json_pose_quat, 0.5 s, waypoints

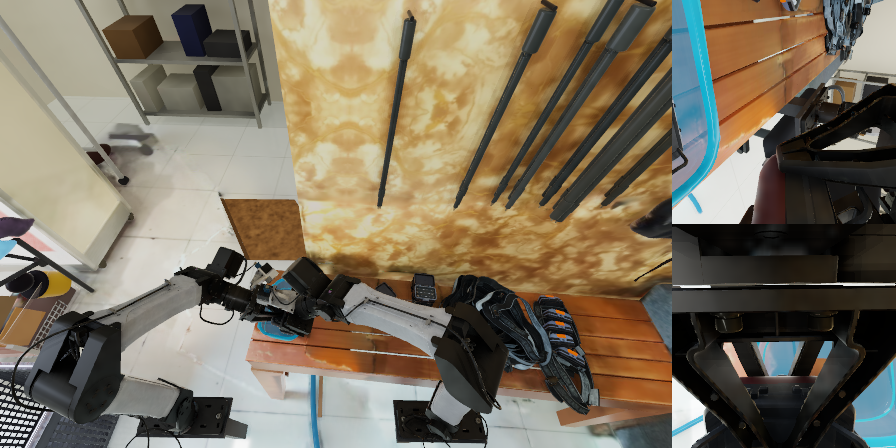R 207 68 135, 10 58 -81, 98 -17 0, 62. L 209 86 136, -15 -87 -47, -7 -46 88, 31. Camera -77 -63 846, 64 1 -77, 1 -100 0
{"right": {"position": [0.207, 0.068, 0.135], "rotation": [0.200, -0.729, -0.611, -0.236], "gripper": 0.062}, "left": {"position": [0.209, 0.086, 0.136], "rotation": [0.514, 0.854, -0.068, -0.049], "gripper": 0.031}}

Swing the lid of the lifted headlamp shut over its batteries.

{"right": {"position": [0.205, 0.067, 0.136], "rotation": [0.200, -0.733, -0.607, -0.233], "gripper": 0.060}, "left": {"position": [0.210, 0.086, 0.135], "rotation": [0.512, 0.855, -0.066, -0.048], "gripper": 0.019}}
